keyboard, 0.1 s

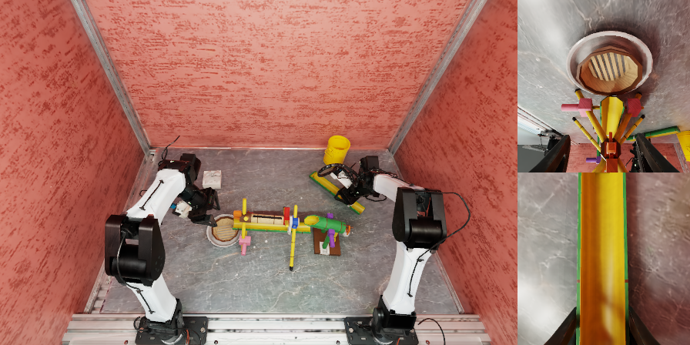R 340 862 589, -32 87 37, 75 0 67, 40. L -137 750 425, 45 89 -5, 8 2 100, 61. Camera 883, 1 77 63, 100 -1 0

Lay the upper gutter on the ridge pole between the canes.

R> a1 r9 x40 L> f1 w3 i1 e1
